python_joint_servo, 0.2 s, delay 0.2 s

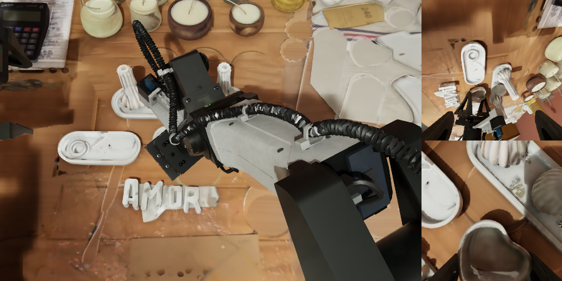R joints 29 103 59 -18 -8 -15, 347 -4 27, 33 34 -88, 71 -70 -1, 74. L joints 4 87 78 -62 16 -92, 338 196 179, 34 -26 -90, 94 9 32, 91. Camera 43 -66 625, 46 1 -89, 1 -100 0
right.servo_j([0.503, 1.806, 1.029, -0.321, -0.139, -0.255])
right.gripper.move(0.074)
left.servo_j([0.072, 1.523, 1.370, -1.081, 0.286, -1.599])
left.gripper.move(0.091)

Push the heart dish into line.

right.servo_j([0.494, 1.816, 1.012, -0.300, -0.156, -0.280])
right.gripper.move(0.056)
left.gripper.move(0.092)
